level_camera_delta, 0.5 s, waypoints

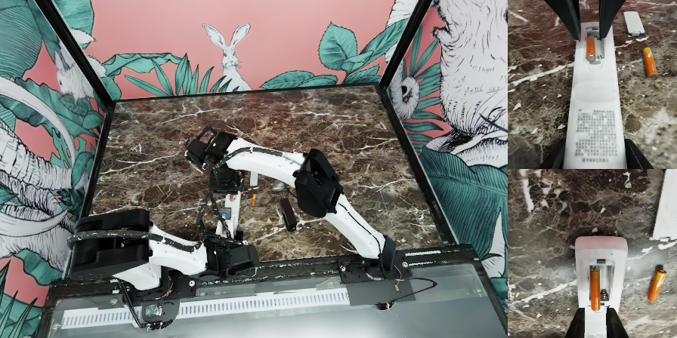R -90 797 405, 1 100 5, 100 -1 -6, 17. L -91 840 301, 6 59 80, 100 0 -7, 48. Camera 853, -1 85 52, 100 2 0

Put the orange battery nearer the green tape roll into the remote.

R503512493500497499501 L500500500500500500456
